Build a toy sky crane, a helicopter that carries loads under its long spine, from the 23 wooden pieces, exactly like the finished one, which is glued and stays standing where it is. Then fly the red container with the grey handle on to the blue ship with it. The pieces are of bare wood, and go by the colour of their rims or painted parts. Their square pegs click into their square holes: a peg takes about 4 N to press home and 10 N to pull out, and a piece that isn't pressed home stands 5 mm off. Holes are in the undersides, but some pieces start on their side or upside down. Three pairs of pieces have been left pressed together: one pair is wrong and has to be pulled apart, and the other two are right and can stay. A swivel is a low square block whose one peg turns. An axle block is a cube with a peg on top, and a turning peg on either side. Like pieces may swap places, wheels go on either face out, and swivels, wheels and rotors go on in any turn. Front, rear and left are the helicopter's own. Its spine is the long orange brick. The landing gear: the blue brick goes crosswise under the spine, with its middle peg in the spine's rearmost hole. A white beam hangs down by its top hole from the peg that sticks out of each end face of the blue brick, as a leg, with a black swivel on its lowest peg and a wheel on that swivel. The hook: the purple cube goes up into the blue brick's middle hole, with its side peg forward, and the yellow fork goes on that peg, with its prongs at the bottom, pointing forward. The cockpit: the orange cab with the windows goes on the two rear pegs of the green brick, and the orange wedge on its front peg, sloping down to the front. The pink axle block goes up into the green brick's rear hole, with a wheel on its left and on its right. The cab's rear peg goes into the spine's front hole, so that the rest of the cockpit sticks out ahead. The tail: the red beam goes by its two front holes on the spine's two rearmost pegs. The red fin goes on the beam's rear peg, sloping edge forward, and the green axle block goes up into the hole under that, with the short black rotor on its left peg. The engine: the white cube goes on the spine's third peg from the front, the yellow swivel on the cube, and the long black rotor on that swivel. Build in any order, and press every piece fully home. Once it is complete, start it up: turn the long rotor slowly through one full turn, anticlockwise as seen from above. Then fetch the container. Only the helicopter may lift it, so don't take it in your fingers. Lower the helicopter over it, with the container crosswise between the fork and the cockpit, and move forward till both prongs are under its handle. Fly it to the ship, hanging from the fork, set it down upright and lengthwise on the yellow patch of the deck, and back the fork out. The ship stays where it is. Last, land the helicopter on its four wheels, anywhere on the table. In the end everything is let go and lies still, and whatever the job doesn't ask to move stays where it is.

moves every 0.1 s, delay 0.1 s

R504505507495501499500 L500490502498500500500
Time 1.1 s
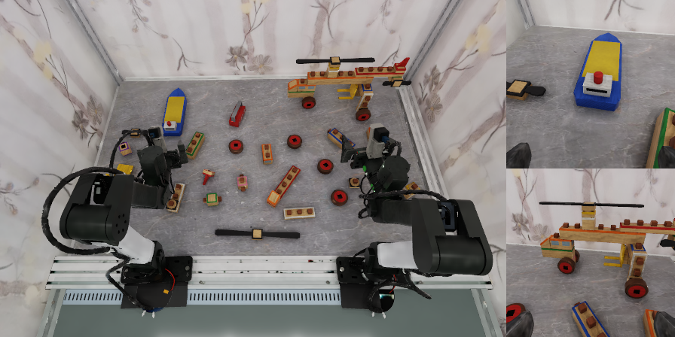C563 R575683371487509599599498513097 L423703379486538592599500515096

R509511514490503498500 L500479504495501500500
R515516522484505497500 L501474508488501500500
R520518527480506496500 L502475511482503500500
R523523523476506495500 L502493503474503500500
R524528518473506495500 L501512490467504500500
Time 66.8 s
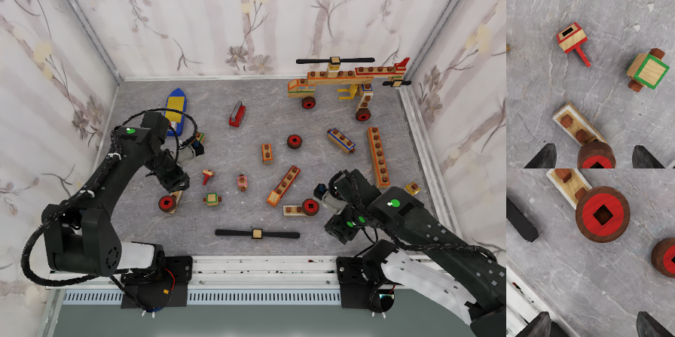C563 R552701309481596519564498576070 L447695341520598505558492419058

L532499510492487507500
L532500508493488508500
L533501505494488508500
L533502503495489508500
L533503502496489509500
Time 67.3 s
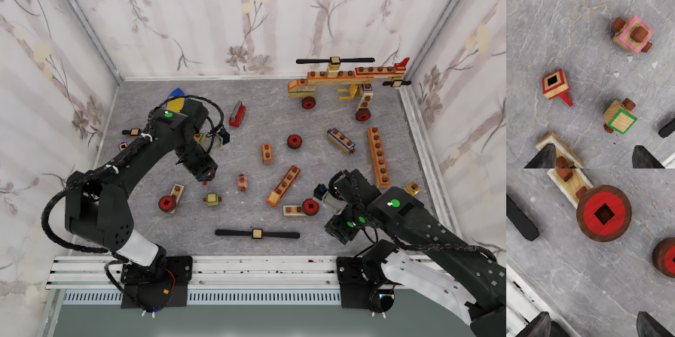C563 R552701309481596518564498577070 L465694346516599500565489425058

L533504499496489509500
L533505498497489509500
L533506496498489509500
L532506493498489509500
L532507492499490509500
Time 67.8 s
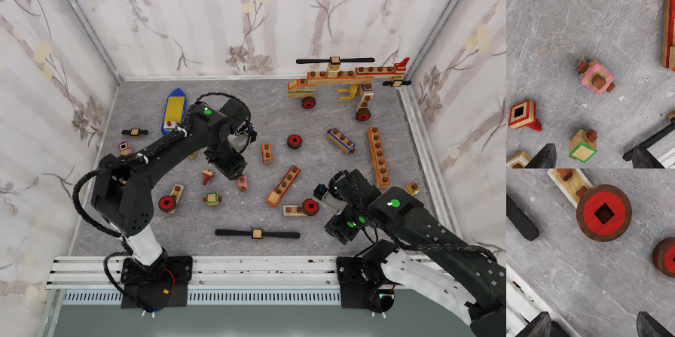C563 R552701309481596518564498577070 L482695346512599498570490430058

L532508490499490509500
L531509488500490509500
L530510486501490509500
L529510485501490509500
L525510486501491508500
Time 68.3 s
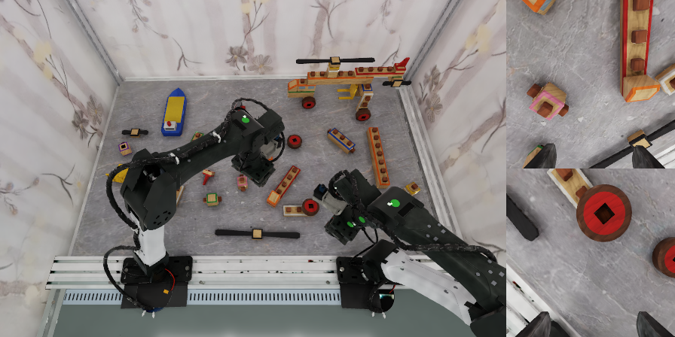C563 R552701309481596518564498577070 L501697339508600497576492436058

L520510488502491508500
L513509489502492508500
L509508491502493507500
L506507494502495507500
L499506497502496507500
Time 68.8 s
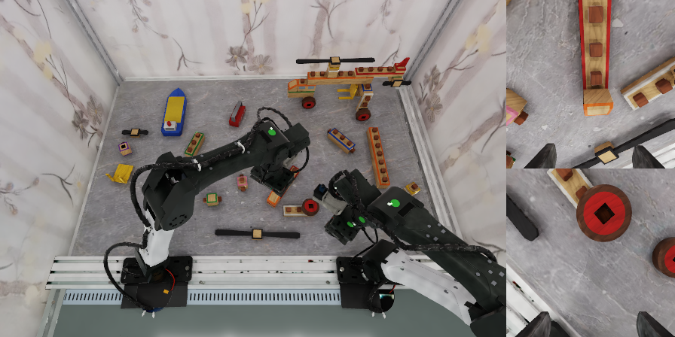C563 R552701309481596518564498577070 L512699334506600497580494441058

L496509499502497506500
L493511500502498506500
L493513500502498506500
L494516500502499506500
L494519499502499506500
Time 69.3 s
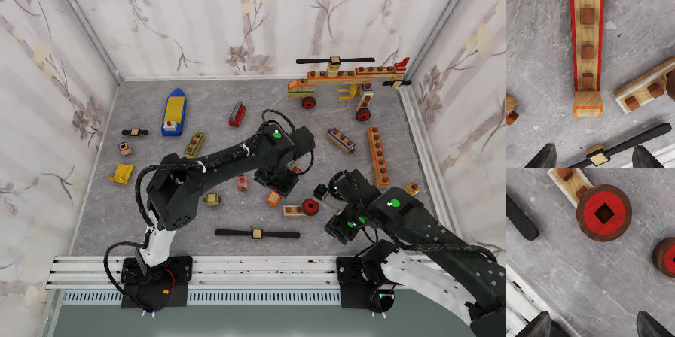C563 R552701309481596518564498577070 L514700333506600498582494443058

L493520499502499507500
L492517500502499506500
L492514501503500506500
L491511502503500506500
L491510502502500506500
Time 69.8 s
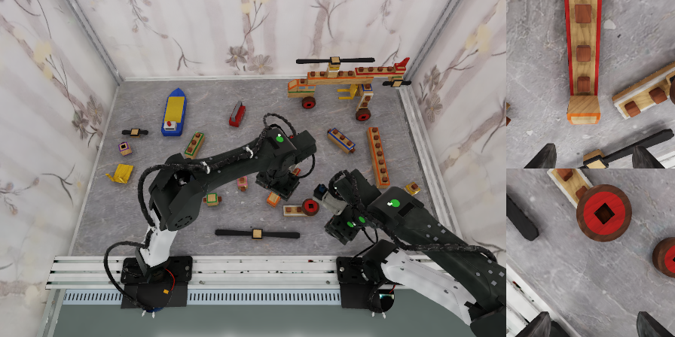C563 R552701309481596518564498577070 L514703333505600498582495443058

L491510501502500506500
L491510501502500506500
L492508500502500505500
L494506500501500504500
L497502501
